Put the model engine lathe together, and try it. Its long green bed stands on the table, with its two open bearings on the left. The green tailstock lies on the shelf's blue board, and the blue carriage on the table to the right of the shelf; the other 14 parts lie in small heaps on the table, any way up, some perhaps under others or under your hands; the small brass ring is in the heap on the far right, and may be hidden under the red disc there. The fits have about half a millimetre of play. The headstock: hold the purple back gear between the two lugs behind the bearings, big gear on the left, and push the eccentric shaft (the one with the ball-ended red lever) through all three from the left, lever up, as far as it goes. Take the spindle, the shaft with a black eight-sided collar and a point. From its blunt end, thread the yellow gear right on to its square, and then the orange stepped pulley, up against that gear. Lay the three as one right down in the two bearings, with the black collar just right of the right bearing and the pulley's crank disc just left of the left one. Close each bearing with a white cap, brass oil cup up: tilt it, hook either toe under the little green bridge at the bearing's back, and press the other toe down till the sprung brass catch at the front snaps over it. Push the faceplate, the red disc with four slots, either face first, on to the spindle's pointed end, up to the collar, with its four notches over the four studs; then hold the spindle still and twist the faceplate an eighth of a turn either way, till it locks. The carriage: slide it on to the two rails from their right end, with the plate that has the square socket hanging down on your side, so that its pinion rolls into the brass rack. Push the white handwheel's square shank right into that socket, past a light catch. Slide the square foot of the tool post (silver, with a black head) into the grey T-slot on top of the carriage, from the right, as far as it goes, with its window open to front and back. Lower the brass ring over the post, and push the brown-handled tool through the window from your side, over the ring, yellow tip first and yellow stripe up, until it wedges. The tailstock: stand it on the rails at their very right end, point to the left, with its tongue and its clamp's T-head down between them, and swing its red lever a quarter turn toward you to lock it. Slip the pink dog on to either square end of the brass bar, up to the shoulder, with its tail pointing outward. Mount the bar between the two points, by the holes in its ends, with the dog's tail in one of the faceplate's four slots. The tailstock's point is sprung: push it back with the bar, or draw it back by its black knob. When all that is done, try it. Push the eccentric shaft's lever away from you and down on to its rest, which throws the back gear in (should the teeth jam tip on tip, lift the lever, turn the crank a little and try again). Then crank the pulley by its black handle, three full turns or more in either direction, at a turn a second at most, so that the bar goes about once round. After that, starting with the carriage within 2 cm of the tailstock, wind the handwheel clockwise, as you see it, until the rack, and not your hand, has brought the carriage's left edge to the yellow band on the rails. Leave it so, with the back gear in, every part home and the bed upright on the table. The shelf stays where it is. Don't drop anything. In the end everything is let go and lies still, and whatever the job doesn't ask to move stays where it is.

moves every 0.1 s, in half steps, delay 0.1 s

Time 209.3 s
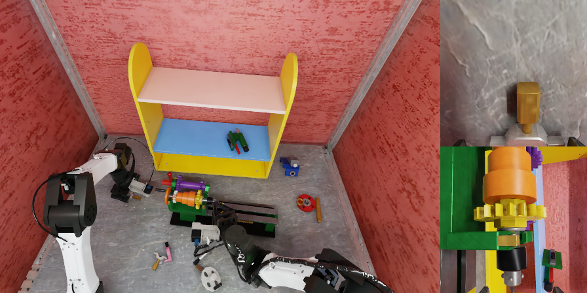C549 R501682342459522589504403525046 L413719371499600501480501402072

L499510490
L499504494
hold
hold
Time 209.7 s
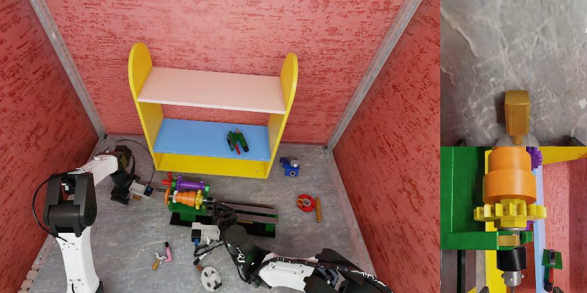C549 R501682342459522589504403525046 L413720370499600500480500402072

hold
L498498499500500500460
L498498499500500500460
L499498502500500500460
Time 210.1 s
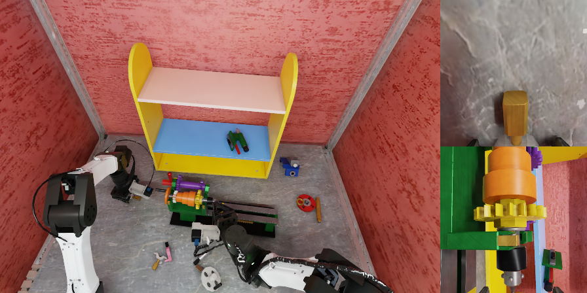C549 R501682342459522589504403525046 L413720370499600501480500402052

L501500498499500502460
L501500498499500502460
L498498499499500502460
hold
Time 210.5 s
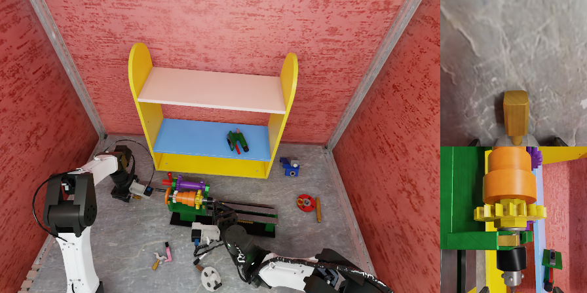C549 R501682342459522589504403525046 L413720370499600501480500402052

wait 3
R489514488488488504500 L500490486493500500490
R479528477478478508500 L501480472488500500490
R492518469471472519500 L511454476490500494490
R512502467464472529500 L519430489496498488490
R519484474465474537500 L527404503506490475490
